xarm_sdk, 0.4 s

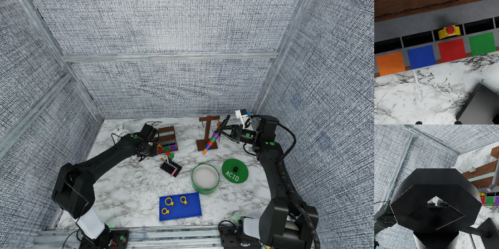R 359 -222 318, 45 88 -13, 36 -32 -88, 20. L 380 127 110, 38 -5 -92, 0 -100 5, 26. Camera -61 -66 846, 66 -1 -76, -3 -100 -1
right.set_servo_cartesian([359.1, -221.6, 318.2, -98.6, -27.2, -23.4])
right.set_gripper_position(182)
left.set_servo_cartesian([379.7, 127.0, 110.1, 177.1, -22.3, 0.8])
left.set_gripper_position(237)

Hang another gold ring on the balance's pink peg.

right.set_servo_cartesian([359.4, -221.7, 318.1, -98.6, -27.2, -23.4])
right.set_gripper_position(0)
left.set_servo_cartesian([233.8, 131.2, 108.0, 182.2, -8.6, 1.4])
left.set_gripper_position(243)
